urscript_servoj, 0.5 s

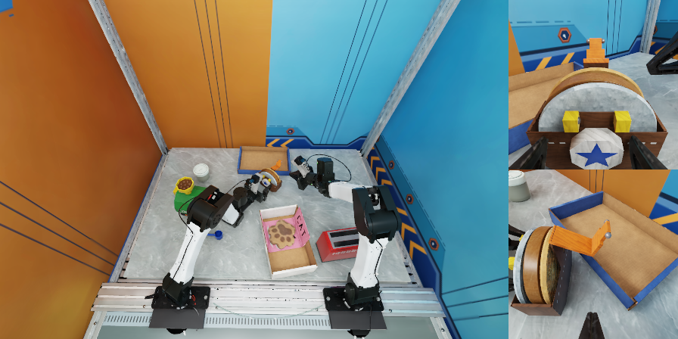R joints 9 116 67 14 -35 -24, 495 -130 97, 58 67 -46, 77 -64 4, 0. L joints -30 137 59 76 9 1, 476 3 62, 78 -62 -4, -62 -78 -1, 70. Camera -123 40 882, 64 1 -77, 1 -100 0
servoj([0.1536, 2.0207, 1.1746, 0.2428, -0.6093, -0.4127]) # right
rq_move(255) # right
servoj([-0.5195, 2.3971, 1.0350, 1.3238, 0.1544, 0.0116]) # left
rq_move(63) # left

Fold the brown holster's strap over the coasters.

servoj([0.1545, 2.0225, 1.1572, 0.2393, -0.6293, -0.3956]) # right
servoj([-0.5240, 2.4031, 1.0416, 1.2991, 0.1503, 0.0059]) # left
rq_move(64) # left
